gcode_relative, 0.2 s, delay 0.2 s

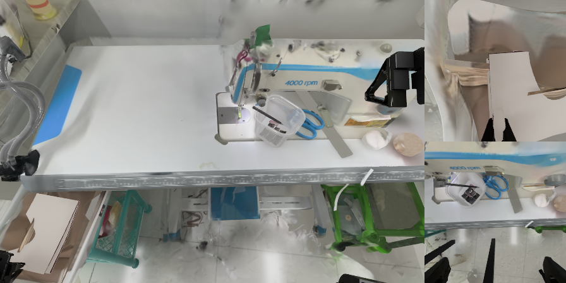R 280 -299 309, 46 -1 -89, -3 -100 0, 93. L 102 470 -120, 25 -3 -97, 95 -20 25, 9. Camera 53 -4 566, 51 -4 -86, -3 -100 2

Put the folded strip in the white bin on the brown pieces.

T2 G91 G1 X0.0 Y0.9 Z0.4 A0.2 B0.0 C0.1 S0.0
